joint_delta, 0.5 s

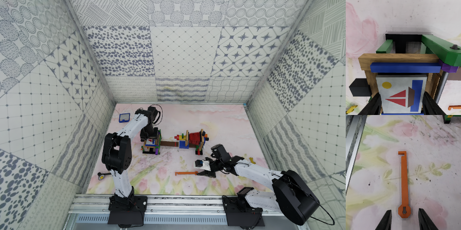R joints 30 74 26 -16 -38 -51, 163 -84 55, -1 71 -70, 100 2 0, 35. L joints -16 108 88 -69 -2 -15, 346 211 100, -1 0 -100, -2 -100 0, 55. Camera -95 65 906, 62 1 -78, 1 -100 0

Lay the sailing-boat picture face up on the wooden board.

R500500500500500500499 L501501498511503507459
